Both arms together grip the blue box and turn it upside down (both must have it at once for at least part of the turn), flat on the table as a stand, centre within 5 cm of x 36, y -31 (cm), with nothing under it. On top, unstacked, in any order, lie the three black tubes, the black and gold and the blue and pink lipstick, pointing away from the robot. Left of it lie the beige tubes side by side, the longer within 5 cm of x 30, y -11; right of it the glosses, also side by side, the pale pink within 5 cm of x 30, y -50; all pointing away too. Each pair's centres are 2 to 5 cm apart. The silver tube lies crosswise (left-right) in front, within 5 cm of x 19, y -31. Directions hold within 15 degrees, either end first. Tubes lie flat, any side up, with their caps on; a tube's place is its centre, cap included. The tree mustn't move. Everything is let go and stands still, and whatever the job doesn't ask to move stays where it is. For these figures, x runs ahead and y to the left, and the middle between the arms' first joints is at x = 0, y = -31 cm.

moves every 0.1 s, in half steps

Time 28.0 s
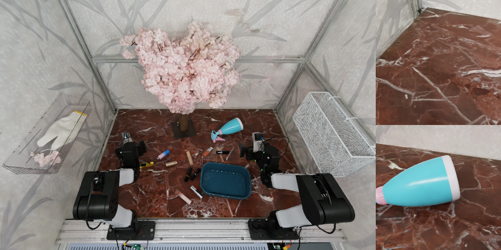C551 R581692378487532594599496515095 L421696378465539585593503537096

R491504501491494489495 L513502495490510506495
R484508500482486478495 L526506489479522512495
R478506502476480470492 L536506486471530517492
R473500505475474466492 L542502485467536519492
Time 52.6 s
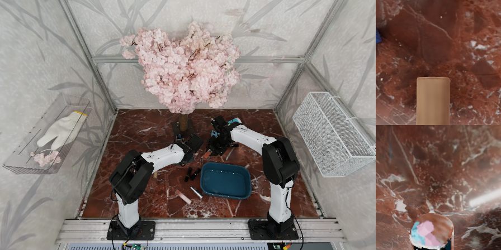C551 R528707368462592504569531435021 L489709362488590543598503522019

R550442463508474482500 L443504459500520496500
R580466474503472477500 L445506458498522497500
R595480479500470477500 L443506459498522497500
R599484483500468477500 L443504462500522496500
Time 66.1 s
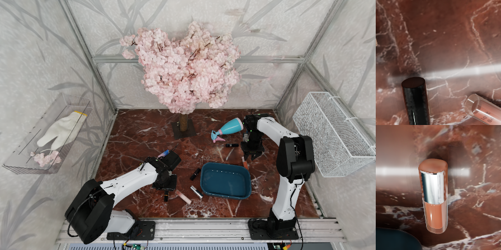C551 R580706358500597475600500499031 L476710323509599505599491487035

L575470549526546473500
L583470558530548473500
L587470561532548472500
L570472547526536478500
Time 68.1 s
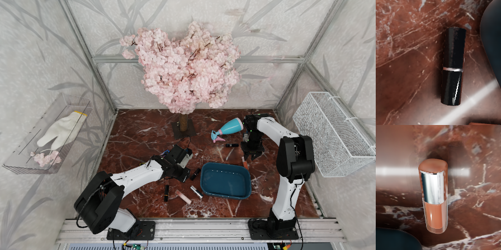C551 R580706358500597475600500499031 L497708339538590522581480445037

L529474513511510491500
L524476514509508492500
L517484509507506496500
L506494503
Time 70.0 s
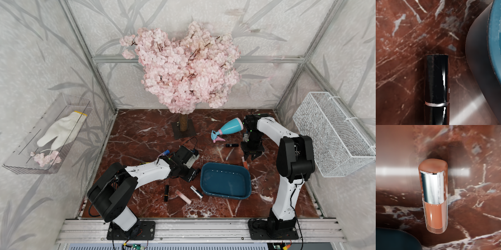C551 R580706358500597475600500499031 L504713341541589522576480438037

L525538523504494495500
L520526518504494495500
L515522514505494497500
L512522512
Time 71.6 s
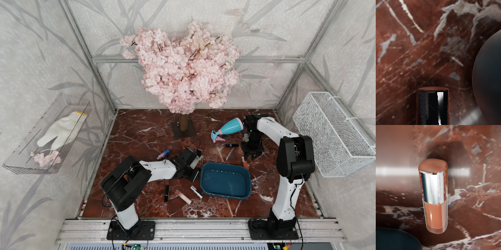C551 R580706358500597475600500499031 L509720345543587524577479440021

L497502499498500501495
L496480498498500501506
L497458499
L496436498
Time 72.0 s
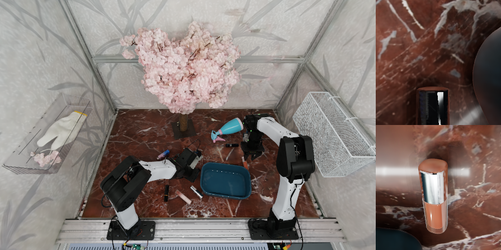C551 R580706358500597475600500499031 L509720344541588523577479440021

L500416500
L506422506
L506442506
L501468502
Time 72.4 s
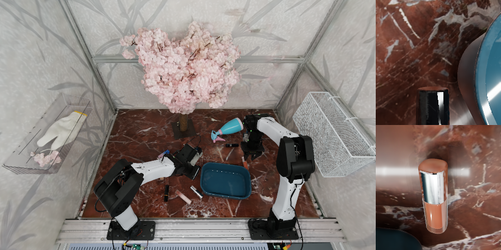C551 R580706358500597475600500499031 L509712345542588524577479440021

L498476501
L503474505
L507472508
L507472508504500495500
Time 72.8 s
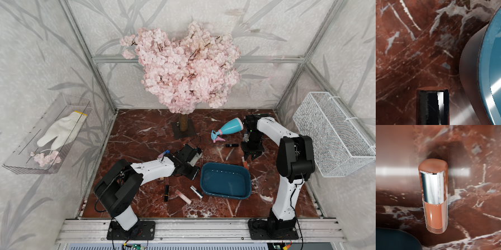C551 R580706358500597475600500499031 L508712344541589522577480440021

L508474509504500495500
L505486504
hold
hold
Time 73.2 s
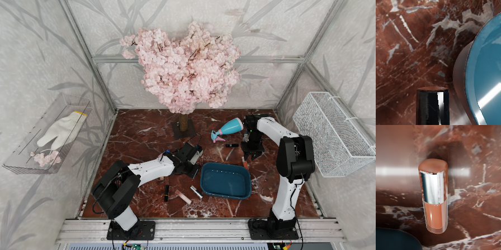C551 R580706358500597475600500499031 L509709345542587524577479440021

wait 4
L478486490500492504500
L458470480500484507500
L439460471499476510500
L423464464498472513500
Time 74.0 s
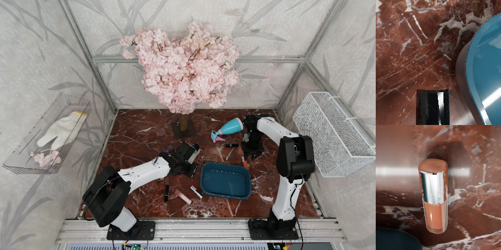C551 R580706358500597475600500499031 L506704344541587528580480443021

L414484456493470516500
L407500452492470518500
L404510452492468518500
L403514453494468517500
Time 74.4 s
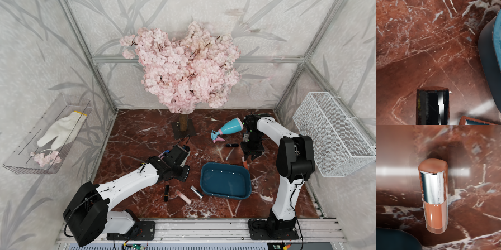C551 R580706358500597475600500499031 L495698338534588532588483455021

L404516454496468516500
L405518456497468518500
L404520459497468518500
L404524459498468517500
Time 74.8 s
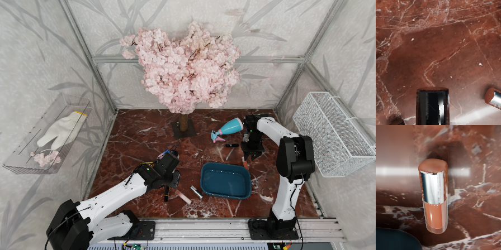C551 R580706358500597475600500499031 L482698330524590537594488468021

L401530458498468517500
L401536458500468516500
L406546462500468516500
L412554464501468518500
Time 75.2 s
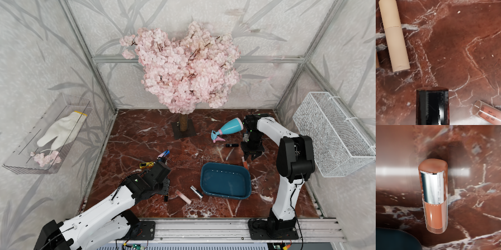C551 R580706358500597475600500499031 L469701324515590542598492481021

L423568471501468518500
L436576477503468517500
R479482492505500493500 L453580488504474514500
R458464483508500486500 L474574499508480509500
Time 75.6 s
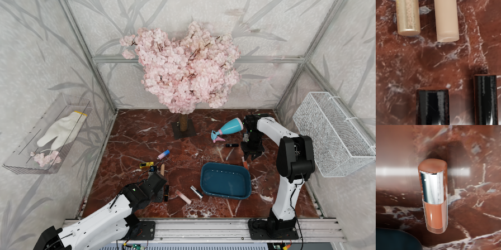C551 R579706358501597475600499498031 L460713319504590542600499495021

R439450475512500481500 L488562507509486504500
R426438469518500480500 L495552512508490502500
R428440468523504480505 L499530514509494499500
R430448467523508480505 L501514513509496499500
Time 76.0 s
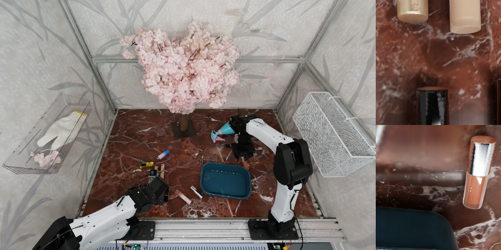C551 R566700354510598482599490502034 L460720320501590543600499498021

R430464467524510481506 L496506509507496500514
R430474467525512483500 L493508504504498502509
R428480468529512486500 L488510500
R427480474532512488500 L487512498501498506500
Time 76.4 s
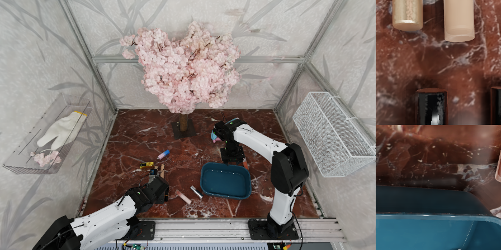C551 R554698347519598489598481501039 L460720321502589545600498499031

R422482478535512493500 L487480498500498507500
R420482482537512497500 L491446501
R421482484539512500500 L486420508493498504500
R419482485540512502500 L478410518489498504500
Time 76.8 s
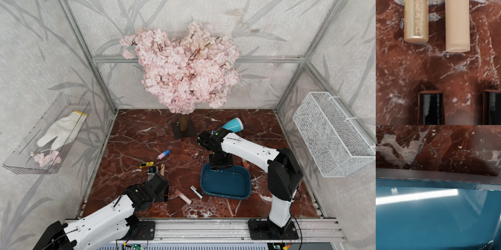C551 R541698341523597501597477497039 L460712323501588547600498501031

R417482486540512504500 L456428524483500507508
R416482487539514507500 L446450522477508509508
R416482491538512510500 L449466520476514507506
R422484497535512512500 L466470520480520502500
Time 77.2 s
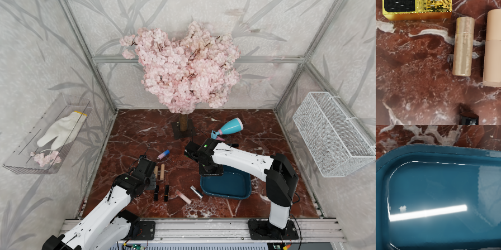C551 R529697336522596514597479493039 L450703330495591542600502509038

R432488503532510511500 L481472518485522497500
R454490508524510509500 L494480510491520496500
R459490510522508510500 L499482510493518495500
R459488510519506509500 L499480510494516494500
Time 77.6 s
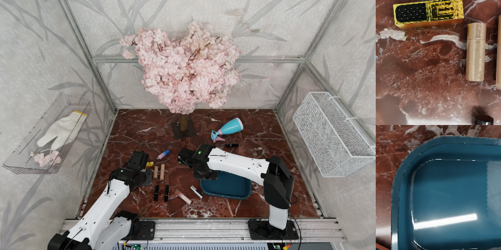C551 R523697334520596521598482488039 L446701332496593537600503504039

R457488506519504509500 L496478514496512493500
R459488505518504508500 L499478514497510495500
R463488508517504509500 L502480511499510494500
R466488509517504509500 L500482512499510494500
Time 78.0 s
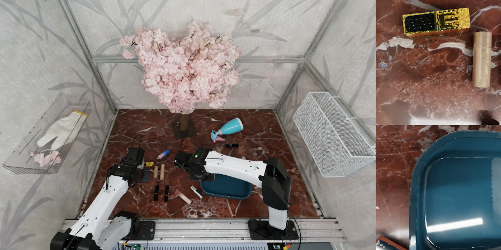C551 R520697333519595525598484486039 L444699334496593536600503503039

R466488509517502509500 L497482511499508494500
R465488507517502509500 L500480512499508494500
R468488509514500508500 L505482509499508494500
R474486511513502506500 L509486507499508494500
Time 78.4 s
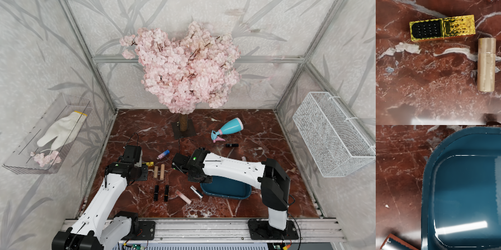C551 R518697332518595527598485486039 L442698336496593536600503503039

R479486512511502507500 L508490502499506494500
R481486511510500506500 L508490502499506494500
R483488510510500506500 L508488502500506496500
R483488510510500506500 L510488501500506496500
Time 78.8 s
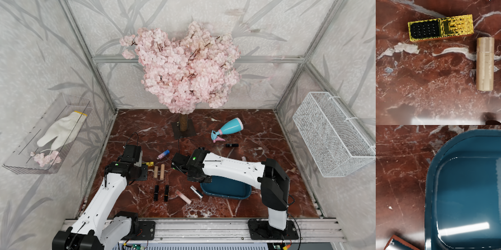C551 R517697333517594528598487485039 L442697336498593536600502501039

R484490509509500504500 L508490502500504496500
R490492506506500503500 L504496500
R494496506
hold
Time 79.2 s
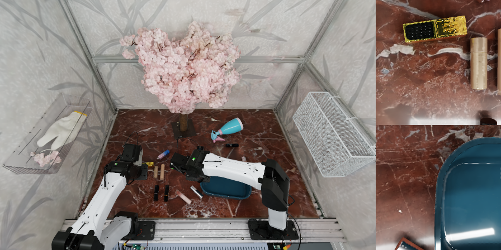C551 R515695334516594532598489484039 L443697336500593536600500500039

hold
hold
hold
R504524507
R507546512500502500500
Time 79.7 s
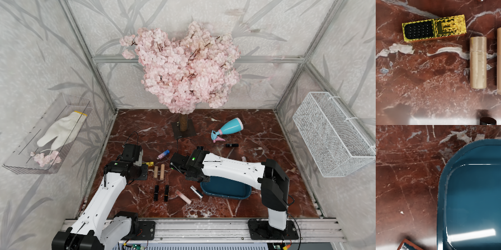C551 R515696334515594532598489484039 L443697336500594535600500499039

R515568517
R517580518
R518574522
R511564523
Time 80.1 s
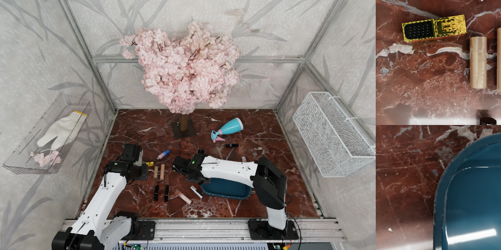C551 R516706335517593531598489483039 L443697336500594535600500499039

R509552520
R508546518
R507532512
R509522507
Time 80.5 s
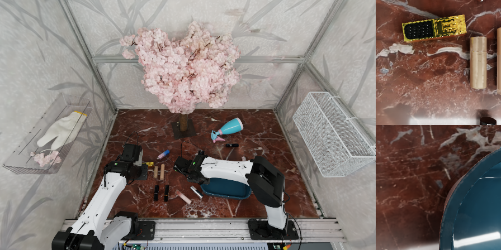C551 R516712338515593532598491482039 L443697336500594535600500499039

R508514502498498497462
R513512499498498497462
R513510499497498495483
R513510499
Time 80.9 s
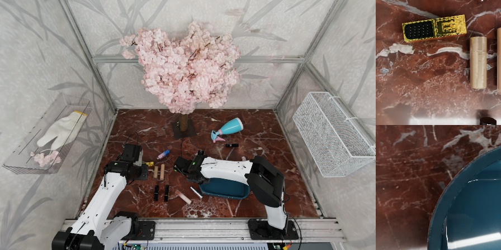C551 R516713338515593533598491483004 L443697336500594535600500499039

R513510499
R513510499
R512510497 L529492494516506504510
R511510498 L557486487530510508510
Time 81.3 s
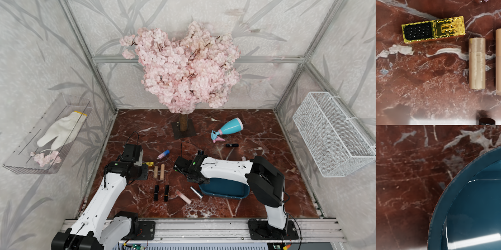C551 R516713339514593533598491483004 L443696336500593536600501499043

R511510498 L578482479543512507515
R511510498 L572486476549506504510
R511510498 L562488482550496498514
R512510497 L560486488553492495510
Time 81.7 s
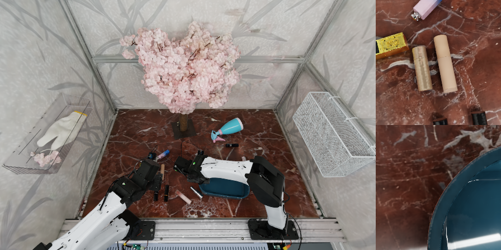C551 R516713339514593533598491483004 L461692330508580559598504482064

R513480502498504501497 L561480494555490486515
R515452505499506505497 L559478498555488479510
R515424514502516515497 L553476499553486471514
R511398519504522526497 L554470501550486466509
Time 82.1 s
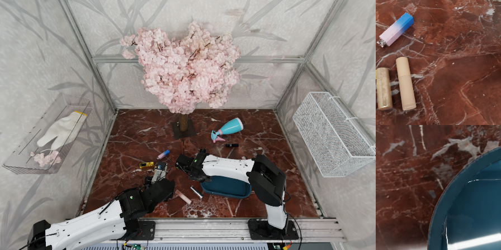C551 R518712340516594532598490481004 L473691327517566573597501477080

R500396516506520529497 L538472506540486470505
R492388521507522535497 L540472504537488464509
R488390523508524537497 L545476501536490463509
R492408518505522532497 L538482498528492469505
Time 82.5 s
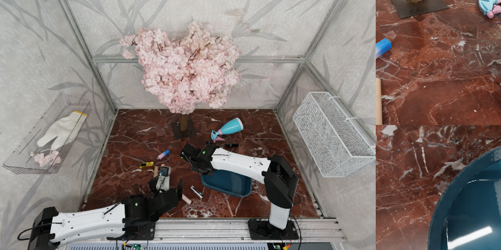C551 R519701344507594534596503471004 L481688325526550583597490476092

R491400524507524535497 L545478494527496463500
R490394527507528540497 L552474493528496456500
R489406520507522535497 L540480493523498464500
R491396524510524541497 L546476492520498458500
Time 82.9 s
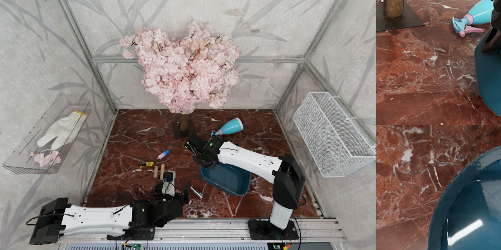C551 R520691350499593537589517458004 L491686323535536587593478472092

R491390524509526543497 L552470490519500449500
R488404519508522537497 L541476490515500459500
R489394525511524542497 L544476488513502455500
R493394523512526544497 L548468488513502451500
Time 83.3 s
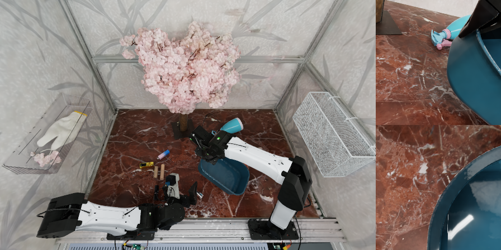C551 R521683354492592539581529449004 L499684322542524587587462468092

R491406517509520539497 L537470488511502459500
R491398519513522541497 L537470488508504458500
R488400519513520541497 L531470486505504458500
R490402518513520541497 L533472485503504459500
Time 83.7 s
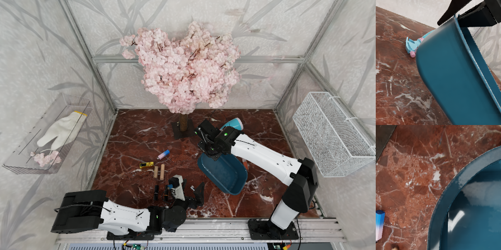C551 R522676357487589543571539441004 L507682320548514587578449465092

R488410514512516537497 L520482486502504468500
R487412513511512535497 L515480489502502471500
R485416511512510532497 L513480490501502474500
R487418510512510532497 L512488488498504478500
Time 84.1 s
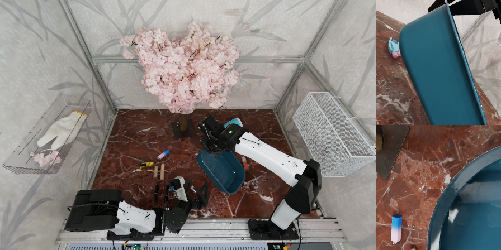C551 R523672359484588545564544437004 L511681319551507586571440463092

R487418510514510531497 L510488489500504479500
R486418508514510531497 L513486490498504480500
R486418508514508531497 L515490489498504480500
R486418508514508531497 L516490488498506480500
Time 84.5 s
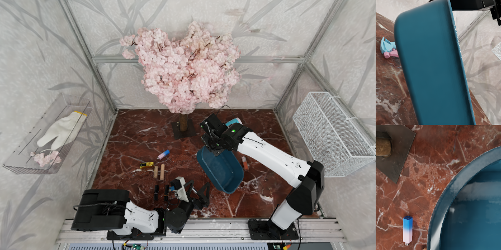C551 R523670360482586547558548435004 L513680319552504586566435463092

R486420508513506530497 L513490487497506483500
R484426505512504528497 L509490488499504487500
R483430503511502523497 L506490490498504489500
R482432501511500523497 L504496491499504494500
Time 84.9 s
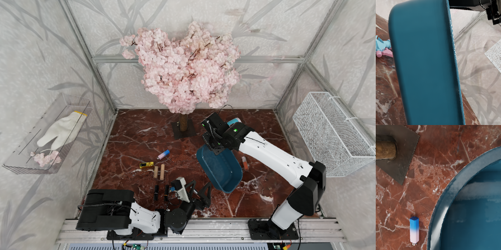C551 R523668360480585548555550434004 L514679318552502585563432463092

R485432502510500522497 L500500493
R484434500510500522497 L500500493
R487440501511500519497 L499500494
R491462501507500512497 L500502496
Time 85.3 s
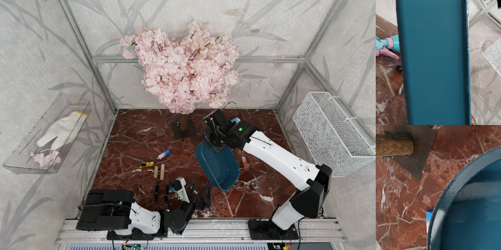C551 R522661361474581552550558436004 L514678317553501585561430463092

R494486501503500505497
R494506501 L497504499
R496512500 L497504499
R497512499 L497504499
